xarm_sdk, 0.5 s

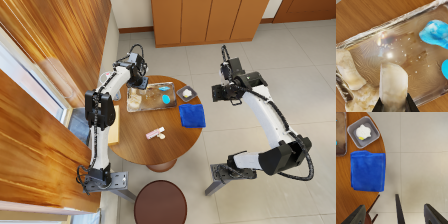R 284 -262 249, 47 0 -88, 0 -100 0, 69. L 485 115 112, 30 -20 -93, -38 -92 8, 22. Camera -193 2 900, 53 -2 -85, -7 -100 -3
right.set_servo_cartesian([283.9, -262.4, 248.9, -179.7, -28.1, -0.2])
right.set_gripper_position(625)
left.set_servo_cartesian([484.9, 114.8, 111.8, 175.1, -20.6, -20.9])
left.set_gripper_position(197)

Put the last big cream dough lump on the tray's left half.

right.set_servo_cartesian([283.8, -262.4, 249.1, -179.7, -28.1, -0.3])
right.set_gripper_position(628)
left.set_servo_cartesian([530.3, 128.6, 86.7, 173.3, -19.4, -3.4])
left.set_gripper_position(170)
